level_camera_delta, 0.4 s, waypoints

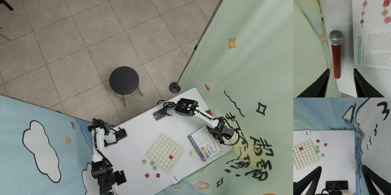R -171 1050 -250, 22 87 -45, -89 -1 -45, 94. L 506 1256 88, 29 96 6, -89 29 -35, 56. Camera 1358, 0 97 25, 100 0 0

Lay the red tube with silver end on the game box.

L517520512506501499499
